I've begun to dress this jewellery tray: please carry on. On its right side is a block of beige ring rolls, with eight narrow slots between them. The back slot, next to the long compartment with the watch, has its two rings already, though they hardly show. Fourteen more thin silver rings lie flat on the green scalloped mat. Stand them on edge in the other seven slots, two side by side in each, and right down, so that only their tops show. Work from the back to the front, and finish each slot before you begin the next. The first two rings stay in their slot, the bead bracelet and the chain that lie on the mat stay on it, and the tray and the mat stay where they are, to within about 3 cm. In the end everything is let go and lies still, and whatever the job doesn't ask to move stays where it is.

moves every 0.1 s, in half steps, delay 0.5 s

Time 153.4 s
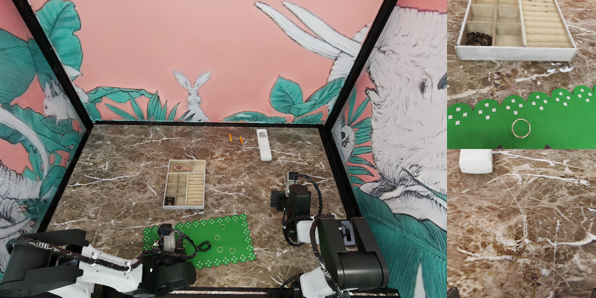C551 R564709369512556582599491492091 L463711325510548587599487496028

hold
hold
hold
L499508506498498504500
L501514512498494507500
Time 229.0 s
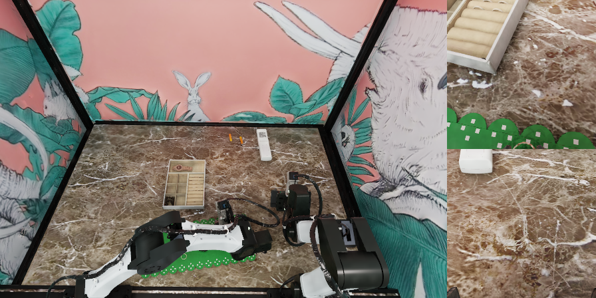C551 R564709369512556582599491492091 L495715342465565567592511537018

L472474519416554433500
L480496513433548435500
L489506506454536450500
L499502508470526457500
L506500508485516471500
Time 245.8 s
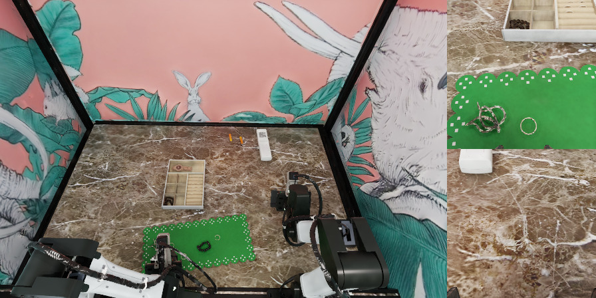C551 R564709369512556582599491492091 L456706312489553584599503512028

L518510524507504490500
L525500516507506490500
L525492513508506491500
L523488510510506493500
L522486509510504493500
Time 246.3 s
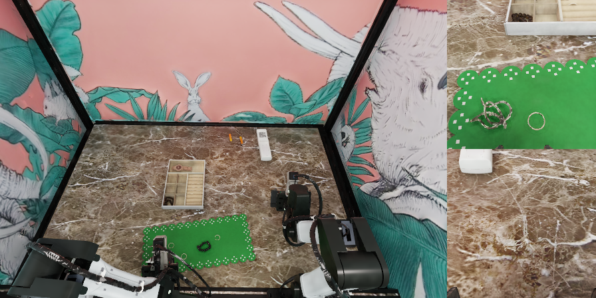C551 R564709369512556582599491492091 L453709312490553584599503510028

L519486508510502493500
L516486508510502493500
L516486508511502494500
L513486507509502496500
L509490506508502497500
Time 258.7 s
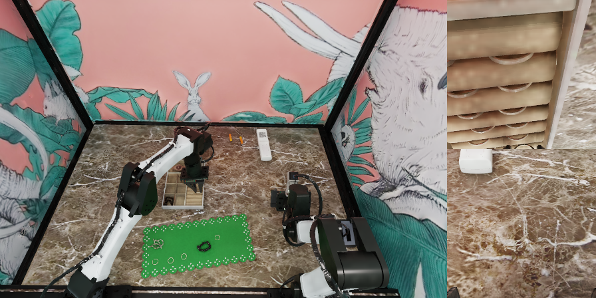C551 R564709369512556582599491492091 L477716369510595470599490501018

L496500495
L498502494
L496500495
L496502495
L496502495
L496500495
L498500497
L498500497
L498502497
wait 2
L502502503
L504502505503500500500
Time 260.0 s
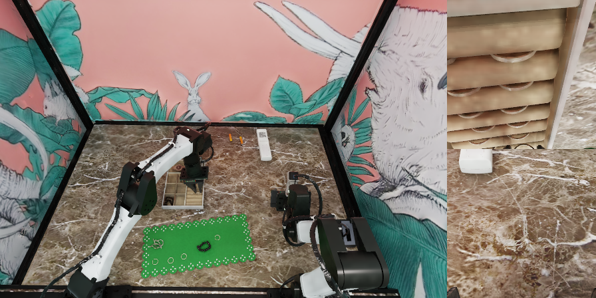C551 R564709369512556582599491492091 L477716368510595470599490501018

L504502505
L504502505
L504500505
L504500505
L504500505
L504500505
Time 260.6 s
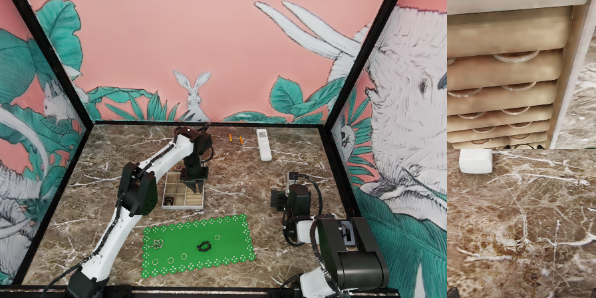C551 R564709369512556582599491492091 L477716368509595469600490501018

L504498505
L504498505
L504498505
L504498505
L504498505
L504498505
L504498505
L502496503503500498514
L503494500503500498506
L501492502
L502490503
L502478506505500496500
L502466506506500495500
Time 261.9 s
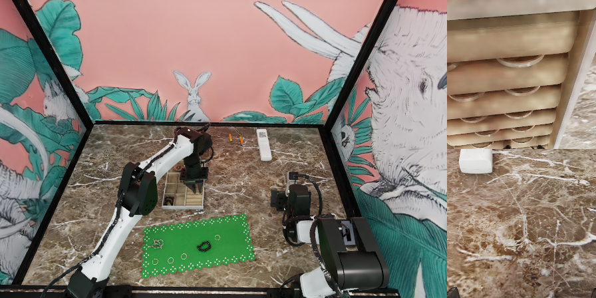C551 R564709369512556582599491492091 L477716368509595469600491501020

L501458502506500495500
L502452496506502495500
L503454498506502495500
L503454500508500494500
L504456502506500495500
L504456502506500495500
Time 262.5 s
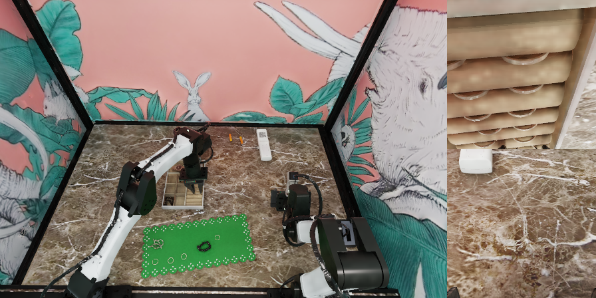C551 R564709369512556582599491492091 L476716368509595470600491501024

L505456504506500495500
L505456504506500495500
L505458504506500495500
L506466505506500495500
L505480504
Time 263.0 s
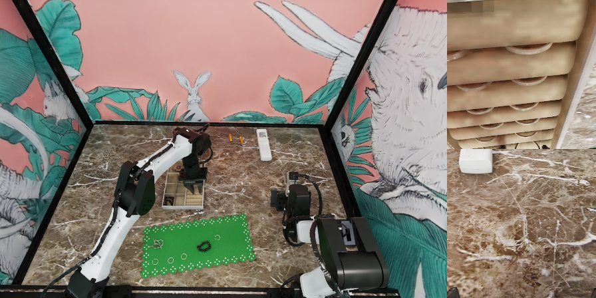C551 R564709369512556582599491492091 L476716368509595470600491501024

L503496500
L502506499
L502508499
L502508499
L502508499
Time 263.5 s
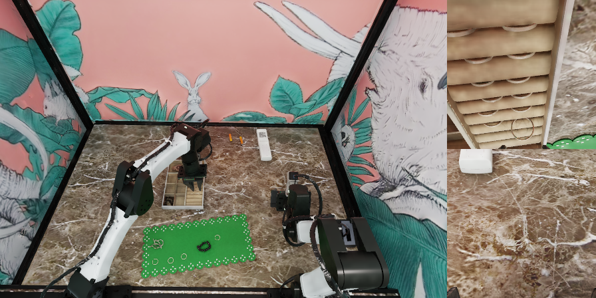C551 R564709369512556582599491492091 L476710368511596473599489501024

L502508499
L500508500
L500508500
L500508500
L500508500
L491504484494500502483
L483502471491500504483
L484498459489502506492
L494486462494504502500
L503486475498504501500
L505496484498504501500
L504506495
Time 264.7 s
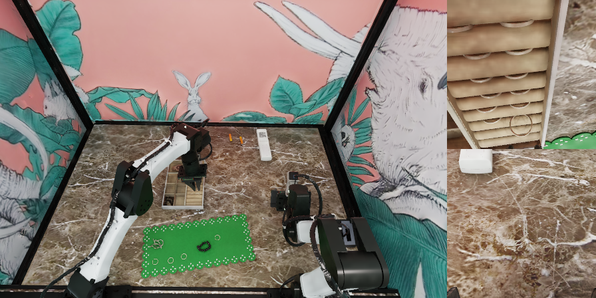C551 R564709369512556582599491492091 L476711367510595471599490501010

L499512498497500502500
L497512500
L497510500
L497510500
L497510500
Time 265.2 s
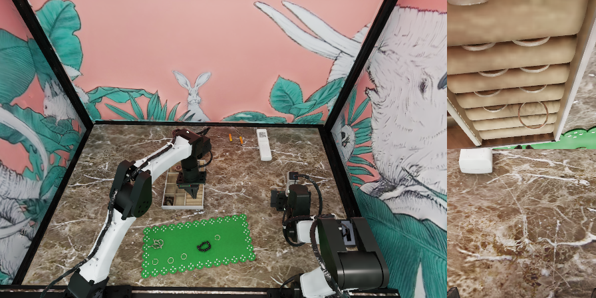C551 R564709369512556582599491492091 L474712361506594466600493499004

L497510500
L497510500
L497510500
L496510498
L495506496
L498502497
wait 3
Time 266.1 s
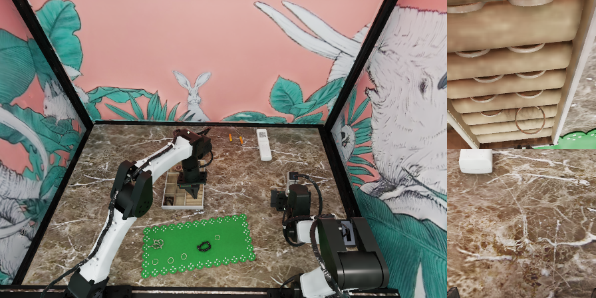C551 R564709369512556582599491492091 L475713361506594465600493499004

hold
L500502507
L504506515503500498500
L506506518
L508504517505500496500
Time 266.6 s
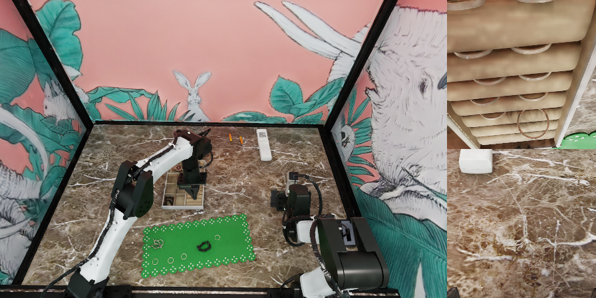C551 R564709369512556582599491492091 L474714360505593464600494499004

L509500518505500496500
L508498514505500496500
L506498511
L501500504
hold
hold
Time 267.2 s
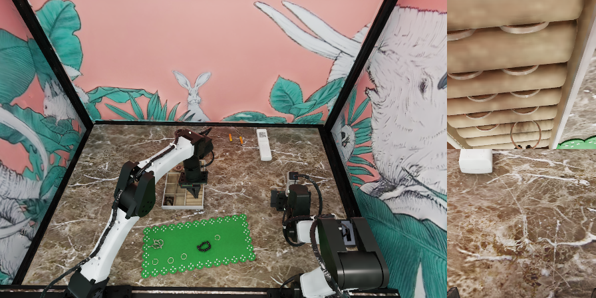C551 R564709369512556582599491492091 L476715362506594466600493499004

hold
hold
hold
hold
hold
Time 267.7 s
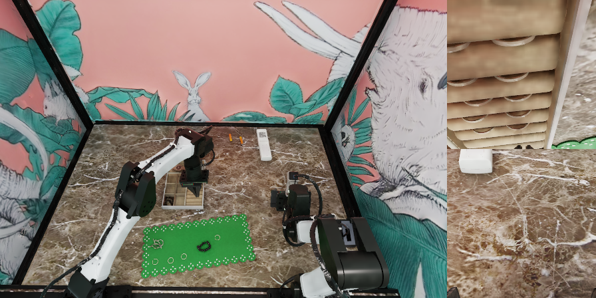C551 R564709369512556582599491492091 L477714364507594467600492499004

hold
L500488503503500498525
L500476503505500496525
L498468504515494506513
L495458506525486516500
L502444496543478533500
L511428492560472542500
L531420469580468545500
L543422457592462545500
L547428446607460534500
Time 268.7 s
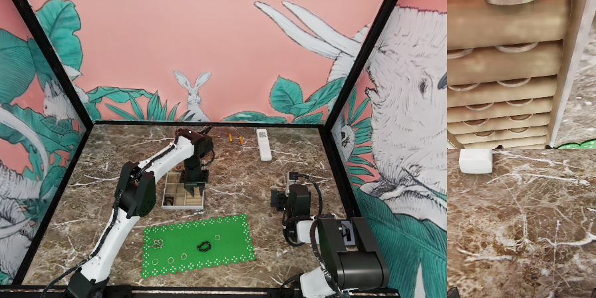C551 R564709369512556582599491492091 L476715364506594468600494501028

L553432447618460523500
L551438438622464505500
L557436439626470490500
L553444437617480476500
L553448437610488466500
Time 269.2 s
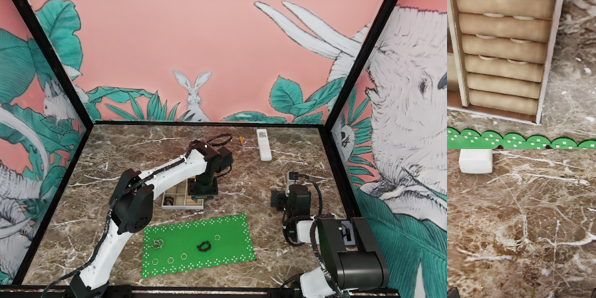C551 R564709369512556582599491492091 L481707353481598499597519514028

L540460447593496467500
L535464453579502468500
L524476469559504475500
L514488479543506484500
L507500490530506497500
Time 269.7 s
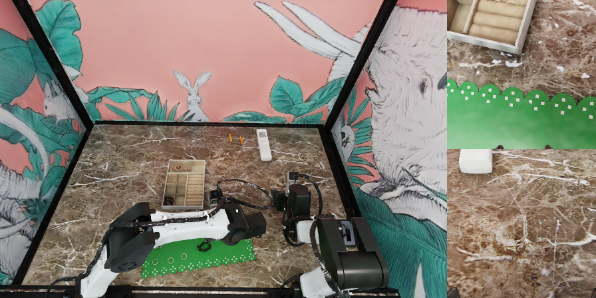C551 R564709369512556582599491492091 L492705331472579554594512532028

L501512494522506506500
L496518511517502509500
L492518519514500512500
L493512523514498509500
L494506522513500507500
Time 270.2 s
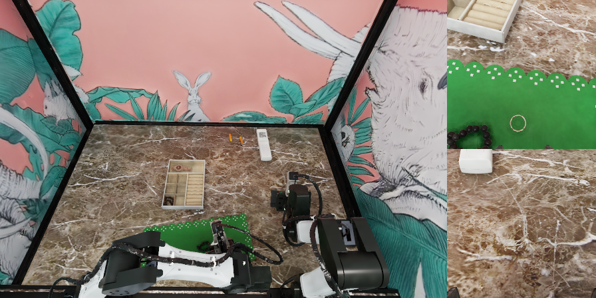C551 R564709369512556582599491492091 L498705320483560578595489529028

L497494522514500505500
L501486517512502503500
L503484513512502503500
L503484510512504503500
L503484510512504503500
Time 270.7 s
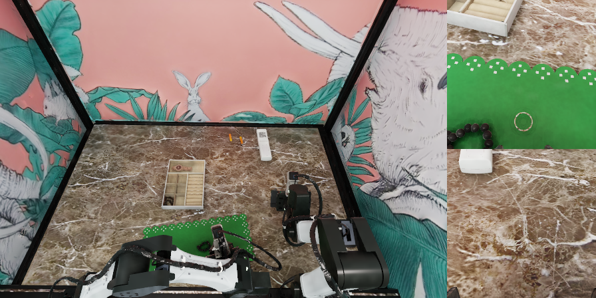C551 R564709369512556582599491492091 L497711320480557580595493529028

L503482510512504503500
L502484509511502502500
L502488506508502501500
L501492504
L498496501
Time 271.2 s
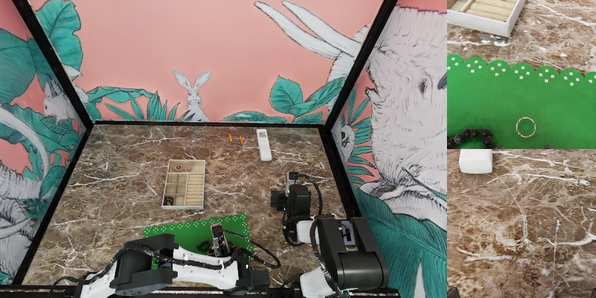C551 R564709369512556582599491492091 L496712321478557580595494531028

hold
hold
hold
hold
L498508504498498501500
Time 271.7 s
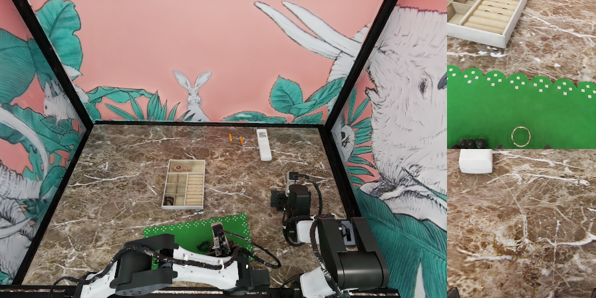C551 R564709369512556582599491492091 L497710323479552583595492529028

L497514510498496504500
L497522515498496504500
L495526519499494506500
L493526518498494504500
L498528517498494504500
L500526513
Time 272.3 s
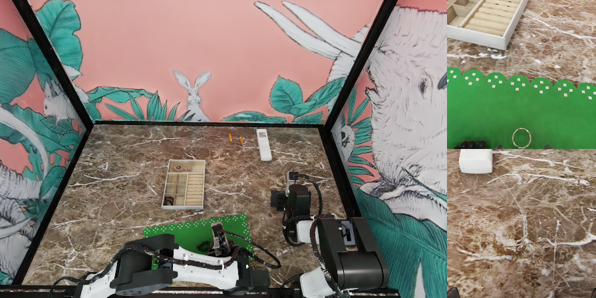C551 R564709369512556582599491492091 L497710323479552583596493529028

L500524510498496504500
L499522508
L500520507
L498516504498498501500
L500514503
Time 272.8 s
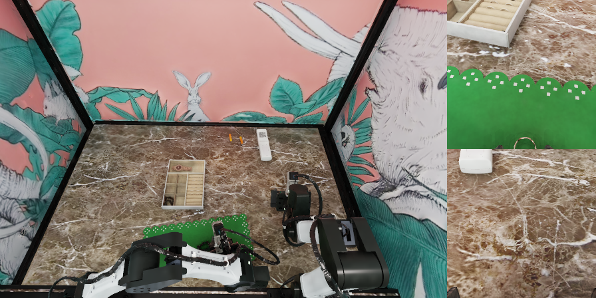C551 R564709369512556582599491492091 L496715326474551582595497532028

L502512503
L502508503
L502504503
L502504503
L502504503
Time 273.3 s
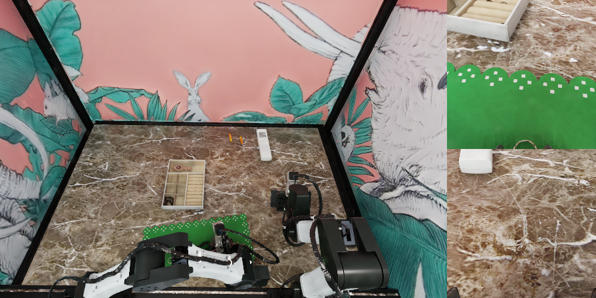C551 R564709369512556582599491492091 L495718326472551582594500533028

L502504503
hold
hold
hold
hold
L500502500498500501485
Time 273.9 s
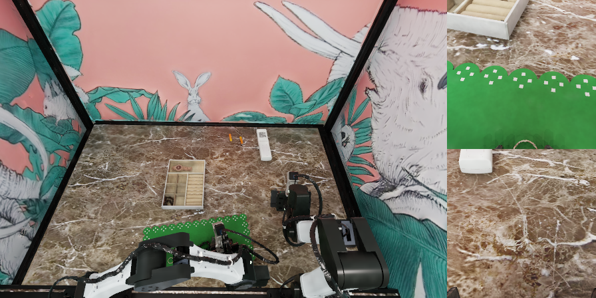C551 R564709369512556582599491492091 L495719327471550581594500533028

L500502500498500501485
L499502498498500501492
hold
hold
hold
L498502497498500501506
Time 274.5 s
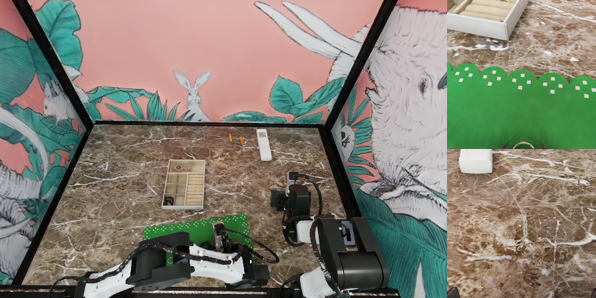C551 R564709369512556582599491492091 L496719327472550582594499533020

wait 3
L499488498
L499472498
L495458504493498500500
L492444509487496500500
L482432529470494503500
L472418546455492504500
L463416563432494504500
L452422569416498506500
L447438563397512500500
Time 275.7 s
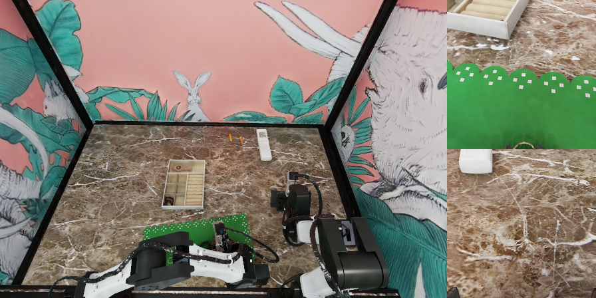C551 R564709369512556582599491492091 L495719327470552580594502534018

L444450552385526495500
L448458540382542477500
L455456534384550460500
L467462530400552445500
L476468531413550435500
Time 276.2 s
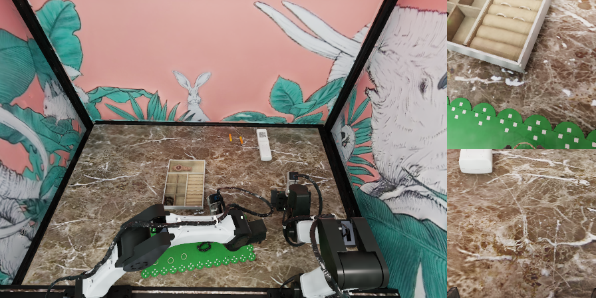C551 R564709369512556582599491492091 L489709340463575554591516539018

L483494523432544441500
L485506519446536446500
L490510513464524459500
L495506516477514467500
L500508513487506480500
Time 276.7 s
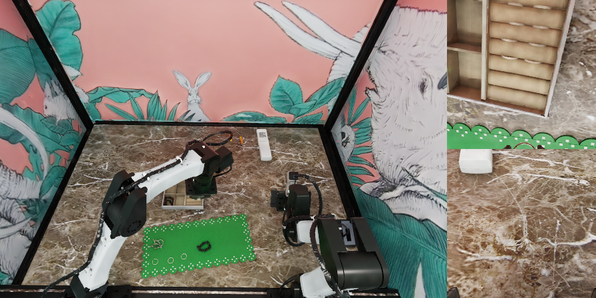C551 R564709369512556582599491492091 L477702357485599500598515514018

L502512509492502489500
L503516500492500496500
L502518499492498499500
L500516497493498500500
L500512497494498499500
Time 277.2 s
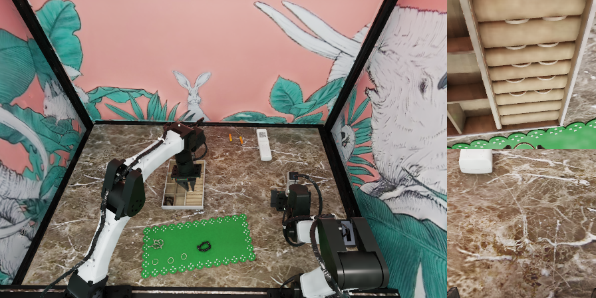C551 R564709369512556582599491492091 L471706365509596473600491500018

L500504497
L500498497
L502498499
hold
hold
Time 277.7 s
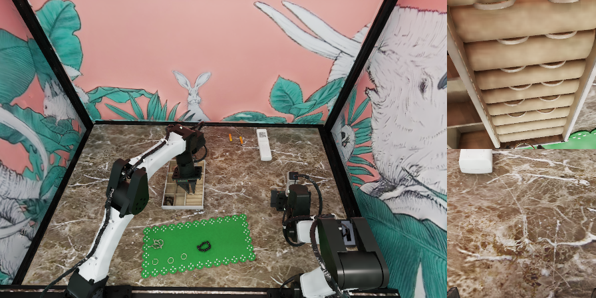C551 R564709369512556582599491492091 L471712365509594468600490499018

hold
L500508497494498499500
L498520494491498502500
L496524495492498503500
L496518495494498502500
L499504498
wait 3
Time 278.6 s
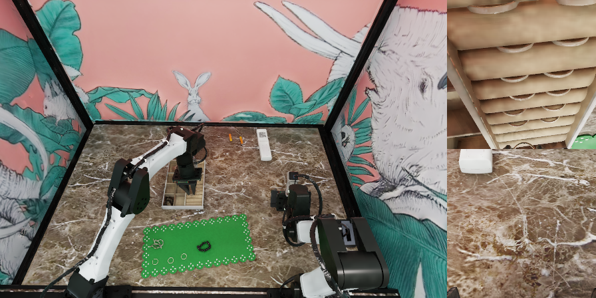C551 R564709369512556582599491492091 L471714365509593465600491500018

L498500497
L498498497498500501500
L498500497
L498500497
hold
L499500498
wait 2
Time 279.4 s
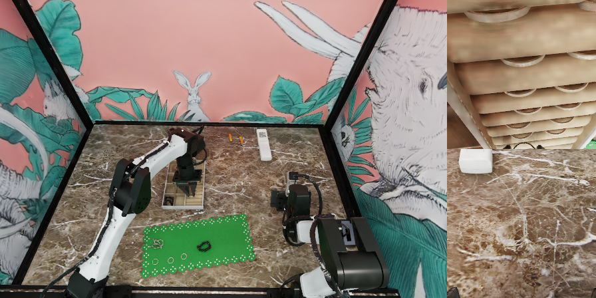C551 R564709369512556582599491492091 L470716364508593464600491500018

hold
hold
hold
L501502502
L502504503
L502504503
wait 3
L501498502502500499514
L501498502502500499506
L500496503
L498494504504500499500
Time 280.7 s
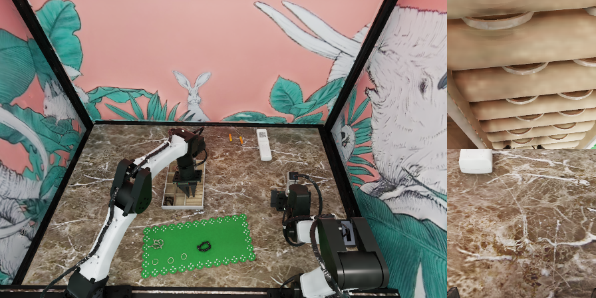C551 R564709369512556582599491492091 L470716364508592463600492500018

L498482504506500498500
L496470505508498497500
L506460508515506486500
L514452512522514476500
L518442507531528459500
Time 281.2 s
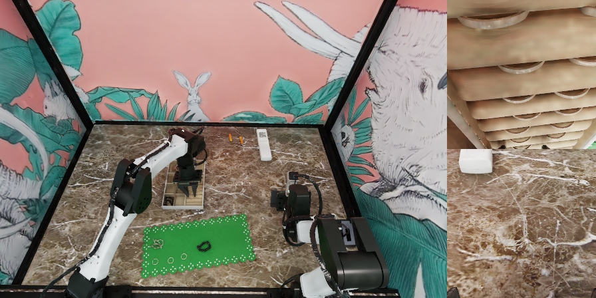C551 R564709369512556582599491492091 L471716364508592463600491500024

L526434505538538444500
L525428493546548432500
L527428489557556424500
L522434476565560420500
L524434472573564417500
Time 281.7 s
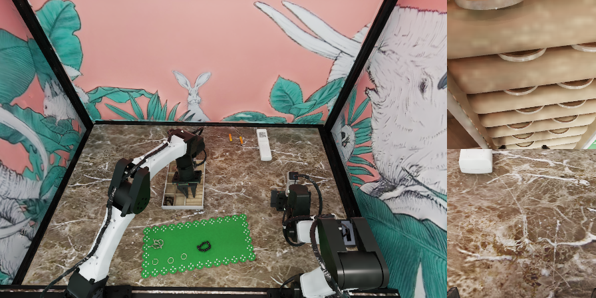C551 R564709369512556582599491492091 L470716363510593464599488497024

L523436470581566418500
L521438469589566419500
L519438465596568422500
L519438465600568424500
L519438465608566428500
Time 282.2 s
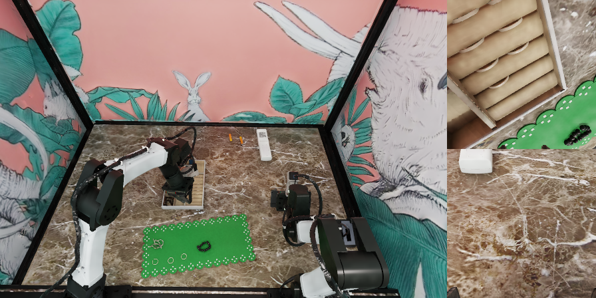C551 R564709369512556582599491492091 L468709353532591475585461466024

L517440462614566428500
L512444456617564433500
L510444454620562436500
L508450454615556443500
L506456452608552448500
